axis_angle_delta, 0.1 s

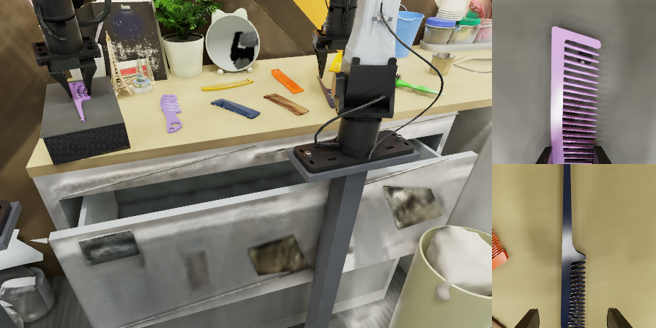R 255 -412 52, 1 0 -100, -30 -95 0, 49. L 286 131 68, 20 4 -98, 22 -98 0, 30. Camera -386 9 302, 79 -26 -56, -31 -95 -1

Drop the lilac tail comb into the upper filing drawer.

right position: -0.7 0.3 -3.0; rotation: 0.28 0.91 0.31 1.6; gripper: 5.0
left position: -0.2 0.1 -0.8; rotation: 0.80 0.42 -0.42 1.2; gripper: 0.0
